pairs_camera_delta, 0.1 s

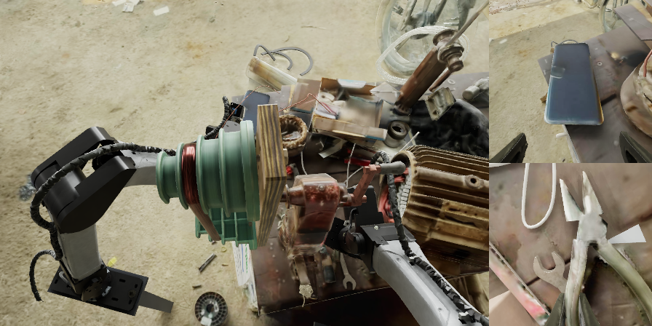R 231 181 768, 3 21 98, 92 37 -11, 15. L -19 -74 862, 26 -44 86, 95 29 -14, 93. Camera 790, 0 -46 -89

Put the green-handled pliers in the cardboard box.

R: position x=-18 y=-6 z=-23 rotation rx=+2.1 ry=-8.5 rz=+1.7 grip=-15 | L: position x=+0 y=+0 z=+0 grip=+1
